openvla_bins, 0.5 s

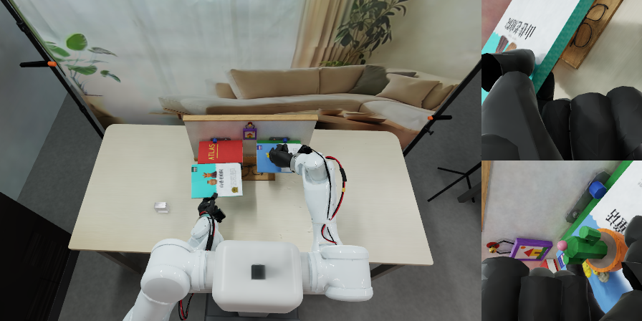R 176 -48 1244, 22 -25 94, 96 24 -17, 57, tips -22 -117 200, -18 -186 197, -20 -127 109, -5 -129 101, 11 -124 92. L -109 136 1196, 18 -91 38, -3 38 92, 10, tips -17 128 185, -22 148 180, -34 122 110, -15 126 104, -3 128 97. Camera 1277, -2 -52 -85

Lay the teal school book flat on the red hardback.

128 128 128 128 128 128 161 128 128 128 128 128 128 128 128 128 128 128 128 128 128 128 134 85 140 116 143 126 0 128 128 128 128 128 128 128 128 128 128 128 128 128 128 128
